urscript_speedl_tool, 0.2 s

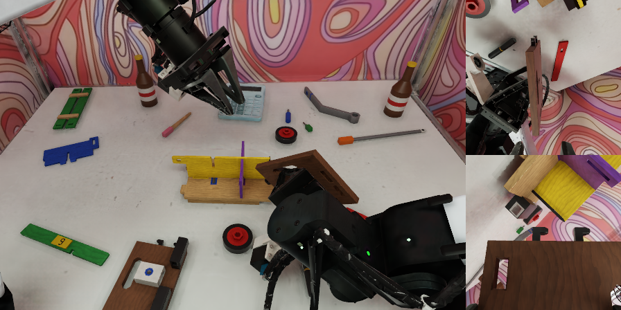R 103 380 321, -9 35 93, -66 -72 21, 84. L -9 249 387, 59 78 -18, 54 -21 82, 26. Camera 495, -2 68 74, 100 3 0

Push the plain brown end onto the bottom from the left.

speedl(in_tool([0.003, -0.002, 0.001, 0.01, 0.01, 0.00]), a=5) # right
rq_move(140) # right
speedl(in_tool([0.000, 0.000, 0.000, 0.00, 0.00, 0.00]), a=5) # left
rq_move(187) # left
